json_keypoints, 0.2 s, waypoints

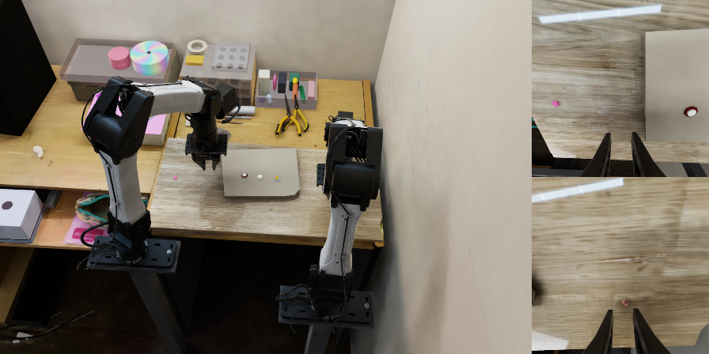R 297 -192 29, 0 -1 -100, 20 -98 0, 23. L 272 140 63, -4 1 -100, 27 -96 -2, 23. Camera -445 -221 1056, 58 17 -80, 28 -96 0
{"right": {"points": [297.5, -191.8, 148.7, 292.8, -171.4, 28.6, 301.5, -213.4, 28.8]}, "left": {"points": [276.5, 138.9, 182.6, 278.2, 119.2, 62.3, 266.3, 160.9, 63.1]}}

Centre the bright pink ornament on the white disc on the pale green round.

{"right": {"points": [297.5, -191.9, 148.7, 292.8, -170.8, 28.6, 301.7, -213.9, 28.8]}, "left": {"points": [257.9, 210.2, 175.1, 261.8, 189.5, 55.0, 252.5, 231.9, 55.2]}}
